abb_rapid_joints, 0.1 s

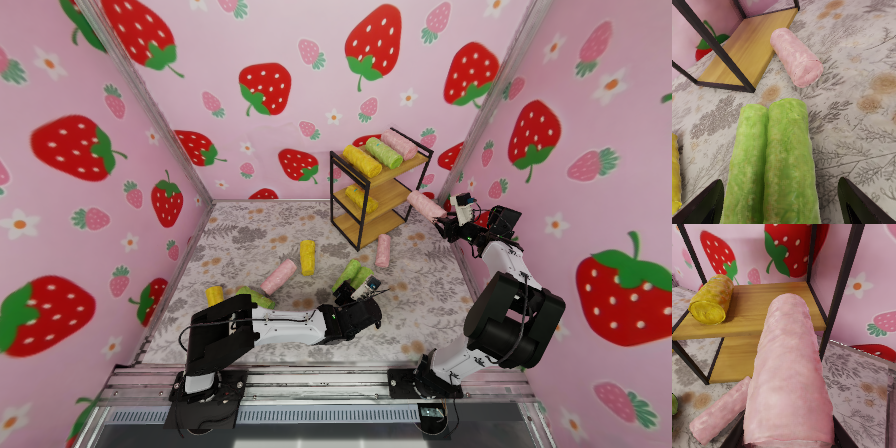R joints -31 96 69 -11 -57 -31, 437 -406 235, 81 49 -33, 51 -86 -3, 38. L joints -74 118 71 1 -44 -11, 249 -131 90, 81 -29 -52, -51 -79 -35, 82. Camera -52 -56 799, 64 0 -77, -1 -100 0
T_ROB_R: MoveAbsJ [-30.7,96.4,69.4,-10.9,-56.6,-31.3], vmax, fine, tool0;
T_ROB_R: g_MoveTo 37.9;
T_ROB_L: MoveAbsJ [-73.5,117.6,70.9,1.1,-43.9,-10.9], vmax, fine, tool0;
T_ROB_L: g_MoveTo 81.7;

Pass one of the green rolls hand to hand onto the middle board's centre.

T_ROB_R: MoveAbsJ [-30.7,96.7,69.9,-10.5,-56.9,-31.3], vmax, fine, tool0;
T_ROB_R: g_MoveTo 15.8;
T_ROB_L: MoveAbsJ [-73.5,117.5,71.3,0.9,-43.7,-11.3], vmax, fine, tool0;
T_ROB_L: g_MoveTo 82.2;
